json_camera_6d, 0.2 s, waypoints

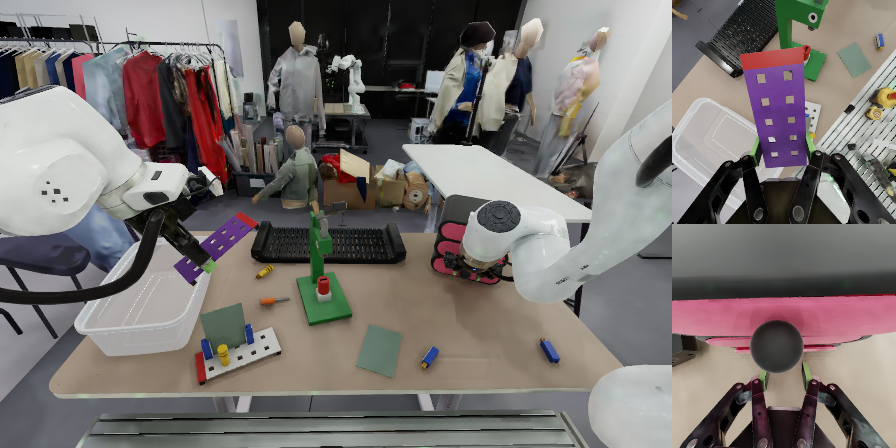R 369 140 854, 21 45 87, 92 22 -33, 52. L -264 70 596, 27 64 72, 72 36 -59, 71. Camera 589, 2 -86 -50
{"right": {"position": [0.369, 0.140, 0.854], "rotation": [0.337, -0.867, 0.368, 0.919, 0.217, -0.330], "gripper": 0.052}, "left": {"position": [-0.264, 0.070, 0.596], "rotation": [0.638, -0.680, 0.361, 0.720, 0.363, -0.591], "gripper": 0.071}}

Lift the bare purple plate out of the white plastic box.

{"right": {"position": [0.371, 0.144, 0.864], "rotation": [0.337, -0.866, 0.370, 0.919, 0.217, -0.329], "gripper": 0.052}, "left": {"position": [-0.264, 0.069, 0.596], "rotation": [0.638, -0.680, 0.361, 0.721, 0.363, -0.591], "gripper": 0.031}}
